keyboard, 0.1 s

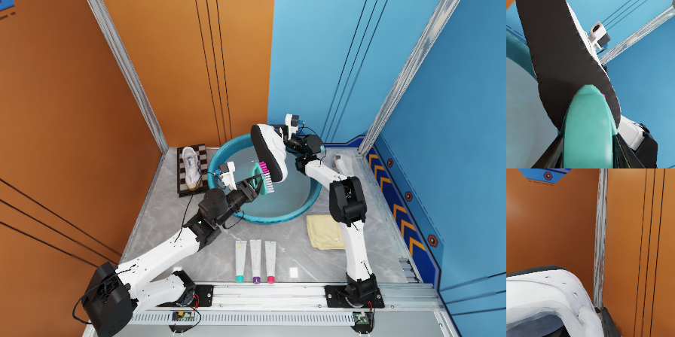R 53 541 652, -90 -36 25, 28 -4 96, 21. L 16 556 418, 68 -6 73, 40 -81 -44, 43. Camera 882, 0 77 64, 100 0 0

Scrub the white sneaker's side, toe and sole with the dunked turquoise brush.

R> r1 x21 L> d13 f5 w4 x43
